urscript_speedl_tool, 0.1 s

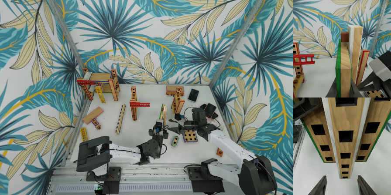R 159 725 360, -87 42 24, 24 -6 97, 53. L 91 633 340, 23 -8 97, 97 -9 -24, 16. Camera 896, 1 78 62, 100 -2 0

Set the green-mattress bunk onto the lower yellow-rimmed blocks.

speedl(in_tool([0.010, 0.059, -0.138, -0.22, 0.04, -0.02]), a=5) # right
rq_move(110) # right
speedl(in_tool([-0.039, -0.018, 0.087, 0.20, -0.03, 0.99]), a=5) # left
rq_move(255) # left
